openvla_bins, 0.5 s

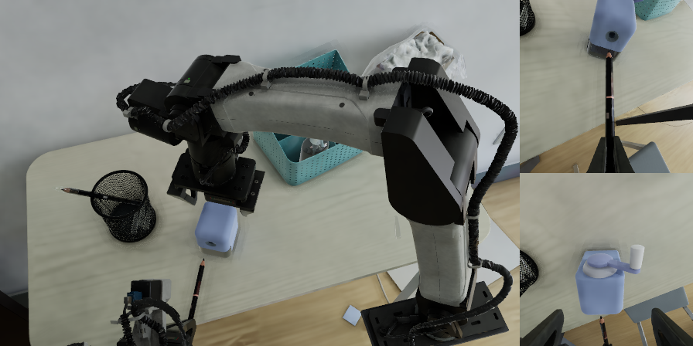R -61 47 707, 0 55 83, 97 20 -14, 80. L -104 222 661, 33 -27 91, 93 -6 -35, 7. Camera 739, 1 -53 -85

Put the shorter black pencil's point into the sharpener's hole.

127 134 138 129 127 128 218 128 128 128 128 128 128 0
